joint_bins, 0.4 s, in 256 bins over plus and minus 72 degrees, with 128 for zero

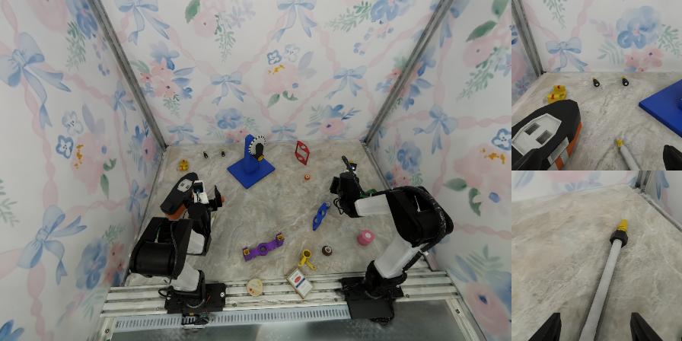R joints 9 100 35 34 26 14, 424 -315 73, 83 -32 -47, -35 -94 1, 54. L joints -7 89 10 71 -14 1, 360 300 131, 98 11 -14, 11 -99 -2, 93. Camera -123 113 859, 62 -3 -78, -5 -100 1

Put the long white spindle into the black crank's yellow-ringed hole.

132 136 138 118 141 140 148 128 128 128 128 128 128 255
